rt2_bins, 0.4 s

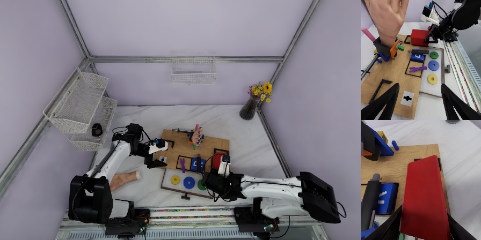R 194 -147 76, 73 -11 -68, -21 -97 -7, 58. L 232 131 177, -1 -84 -54, -100 1 0, 80. Camera -119 71 883, 63 -2 -77, -2 -100 1

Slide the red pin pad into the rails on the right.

0 128 128 128 128 128 128 209 128 128 128 128 128 128 42
